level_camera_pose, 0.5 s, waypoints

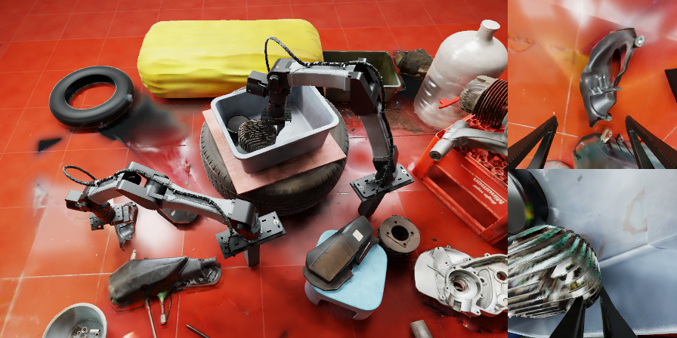R 58 864 768, -5 99 -11, 100 5 -5, 20. L -541 1126 549, -7 99 10, 96 3 28, 92. Camera 1207, -1 82 58, 100 1 0
R515716442495599489600505495020 L365782387493599510596503528092

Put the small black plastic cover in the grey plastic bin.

R514730440500599486600500497000 L368797388498600509596500528093
